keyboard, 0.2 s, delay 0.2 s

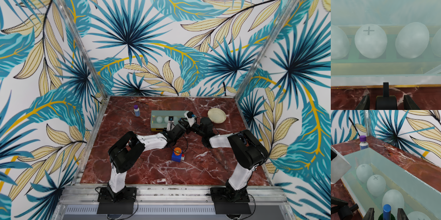R 112 756 511, -73 22 65, 67 1 75, 27. L 43 817 478, 1 64 77, 100 -1 -1, 39. Camera 889, 1 78 62, 100 -1 0

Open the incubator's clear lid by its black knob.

R> r1 x11 L> x11
